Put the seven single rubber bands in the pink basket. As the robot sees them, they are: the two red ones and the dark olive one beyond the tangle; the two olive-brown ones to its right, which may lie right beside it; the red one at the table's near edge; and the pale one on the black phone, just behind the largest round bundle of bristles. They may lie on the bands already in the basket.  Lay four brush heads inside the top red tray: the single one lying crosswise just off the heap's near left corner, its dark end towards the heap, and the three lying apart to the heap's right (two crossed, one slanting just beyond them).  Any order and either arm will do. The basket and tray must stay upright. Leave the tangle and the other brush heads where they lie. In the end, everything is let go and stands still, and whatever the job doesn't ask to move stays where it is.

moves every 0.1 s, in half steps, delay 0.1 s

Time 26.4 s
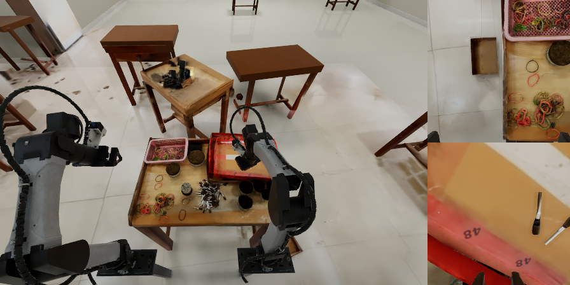C550 R533678358490598518588500548022 L401632340500588547600500500093

R456480434516508508500
R458484435516508508500
R460492441519510507500
R460500445521510508500
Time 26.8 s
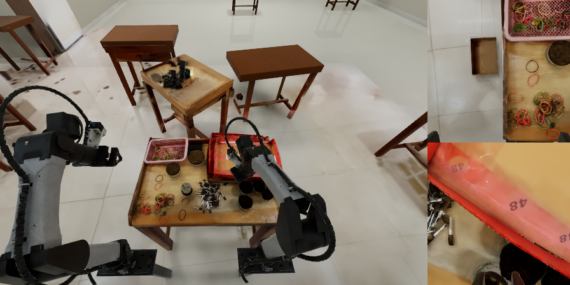C550 R526678344487597521587501548022 L401632340500588547600500500093

R461508448521510508500
R464520459522512509500
R466528470523512507500
R470528483523512507500
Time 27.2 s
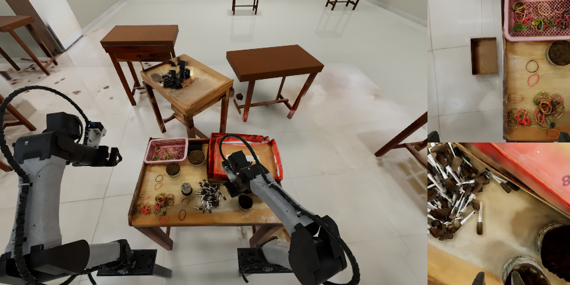C550 R519683332483595525587502549022 L401632340500588547600500500093

R475526501525514508500
R481520517526514510500
R484516524524512509500
R485504526522510509500
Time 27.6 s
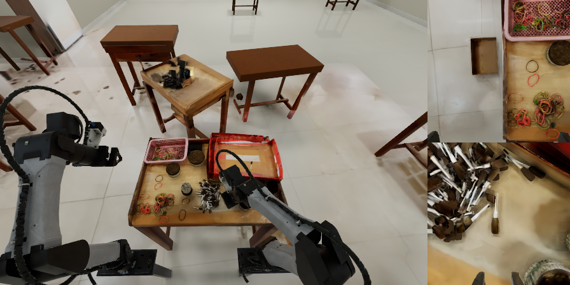C550 R516691327483594529588502548022 L401632340500588547600500500093

R487500527522508509500
R490498526522508509500
R491500524521508508500
R491496524519508507500
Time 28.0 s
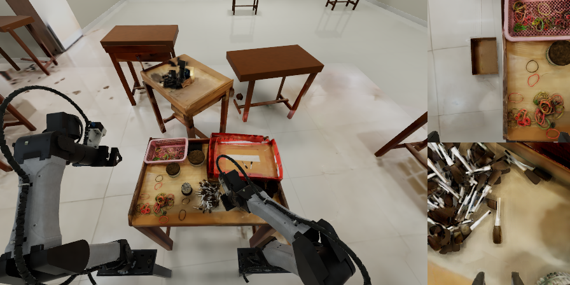C550 R515695327481592533589502546022 L401632340500588547600500500093

R491490524520506505500
R492492525518506504500
R493496523518506504500
R496494522515506505500
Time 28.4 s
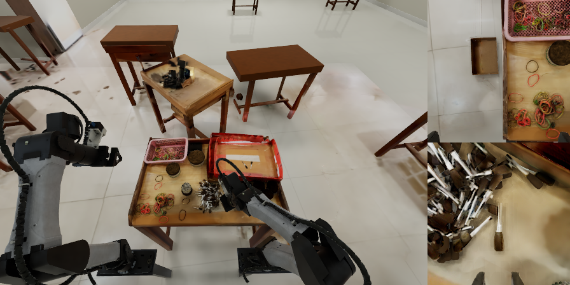C550 R514697328480591537589501546022 L401632340500588547600500500093

R497492521513506504500
R498488519512506503500
R498488517510506503500
R499488515510506503500
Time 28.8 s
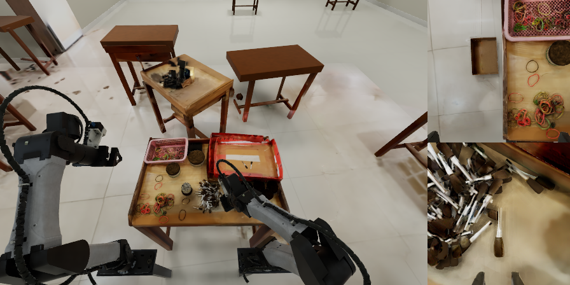C550 R513698329478589539589501546022 L401632340500588547600500500093

R500488513508506502500
R501490512508504502500
R500490509506504501500
R499492506
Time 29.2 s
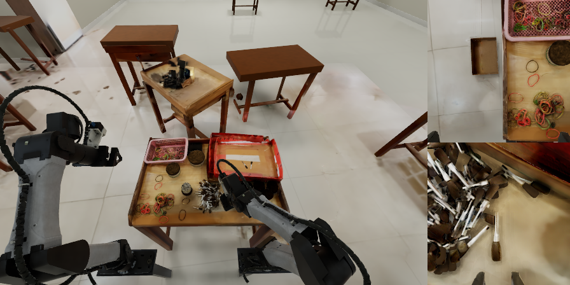C550 R513697330479588542590501544022 L401632340500588547600500500093

R498494504
hold
hold
hold
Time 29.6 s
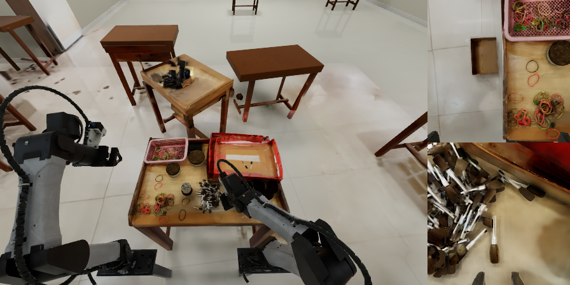C550 R513696331479588543590500543022 L401632340500588547600500500093

R490512511500496500500
R482524520
R481532522
R482532518
R487522514
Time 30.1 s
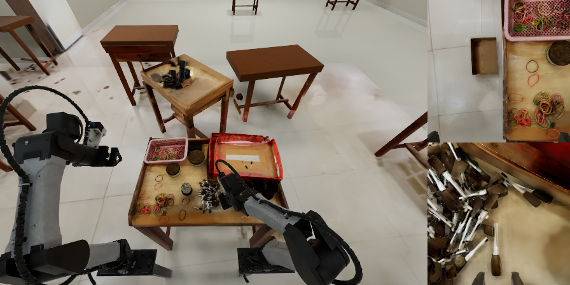C550 R512700333480588543590500543022 L401632340500588547600500500093

R492522507
R497524501
R499526497
R499524497
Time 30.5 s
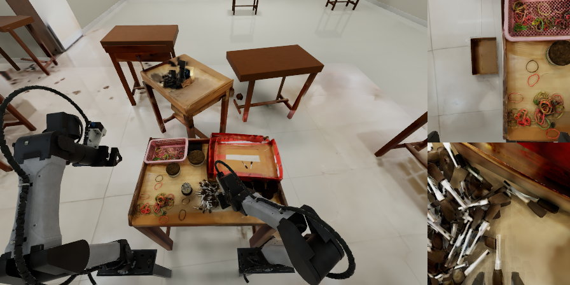C550 R511702334478587544590500544022 L401632340500588547600500500093

R499522497
R499518497
R500514496
R500514496496496498495
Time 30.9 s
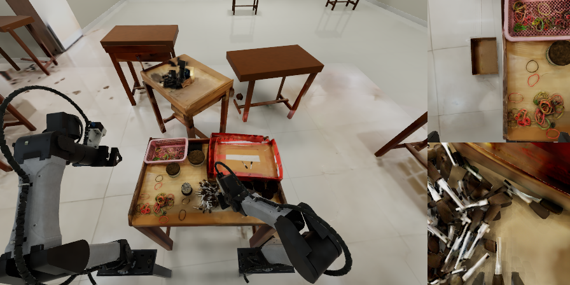C550 R511703335478587545590500544022 L401632340500588547600500500093

R501514494496496498495
R501514494496496498492
R501512494496496498492
R500508496496498498494
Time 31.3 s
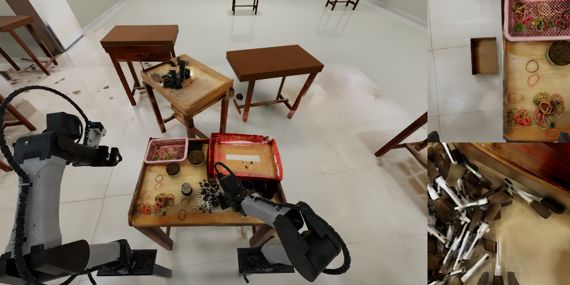C550 R511704334478587544590500544013 L401632340500588547600500500093

R501502498498498499495
R501502498498498499495
R501502498498498499495
R501502498498500499495
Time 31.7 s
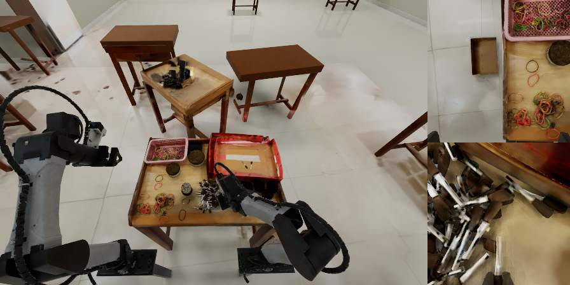C550 R511704334479587544589499545009 L401632340500588547600500500093

R501502498497500501506
R501486498
R503470499
R501442498
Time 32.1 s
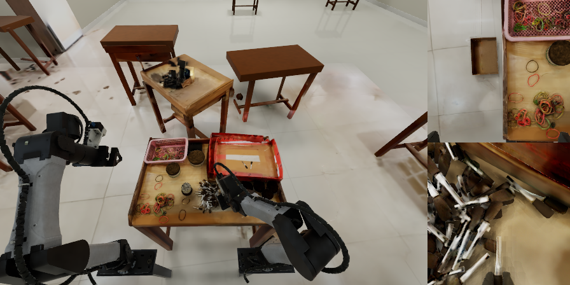C550 R511704334479588543589500545009 L401632340500588547600500500093

R502416501
R500426504
R502454501
R508486493
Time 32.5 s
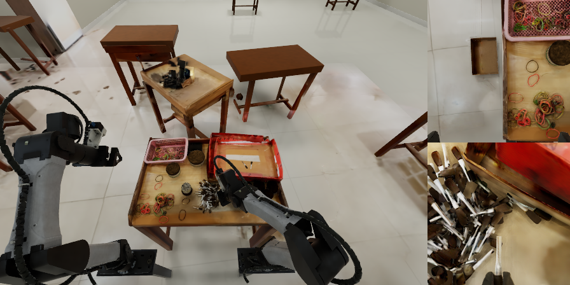C550 R510695335477587544589501546009 L401632340500588547600500500093

R508494493
R504488500
R501486503
R500486504
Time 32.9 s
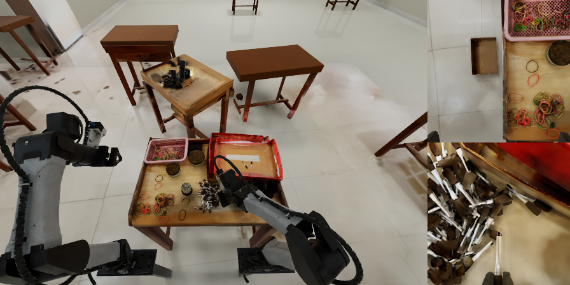C550 R511696333479589541589500546009 L401632340500588547600500500093

R498484508
R498486508
R499492506
hold
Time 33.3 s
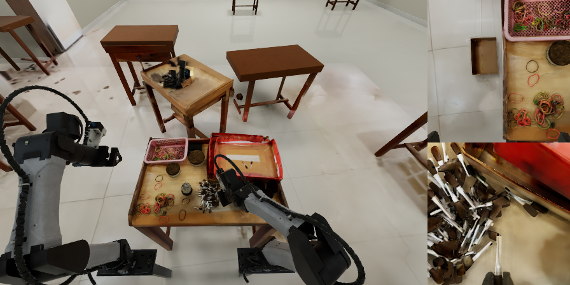C550 R511694334478588542589500545009 L401632340500588547600500500093

hold
hold
R504480497497496496500
R506460492494492495500
R513430495491488491500
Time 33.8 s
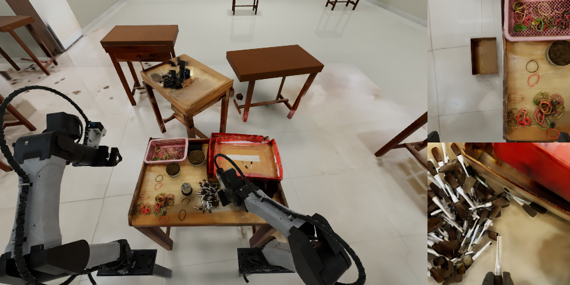C550 R511693334478588542589500546009 L401632340500588547600500500093

R520414494487484489500
R539420512480482486500
R550434526475478483500
R552474539473478483500
